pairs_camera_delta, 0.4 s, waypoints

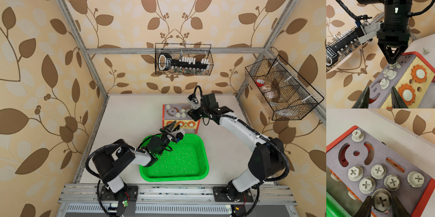R 171 24 854, -43 1 90, 79 -48 38, 30. L 77 90 781, 59 -71 38, 64 70 30, 33. Camera 875, -1 -63 -77

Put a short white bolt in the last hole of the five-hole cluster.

R: position x=+0 y=+1 z=+2 rotation rx=+0.3 ry=-0.2 rz=+0.1 grip=-30 | L: position x=+0 y=+0 z=+0 rotation rx=+0.1 ry=-0.1 rz=+0.0 grip=+1
